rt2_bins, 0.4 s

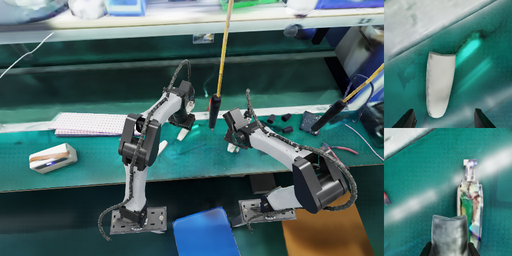R 291 -165 71, 38 -8 -92, -46 -88 -11, 34. L 372 53 57, 2 -11 -99, -46 -88 9, 58. Camera -87 49 895, 47 -3 -88, -7 -100 0

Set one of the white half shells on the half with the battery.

0 128 128 128 127 129 127 172 134 129 124 142 134 113 96
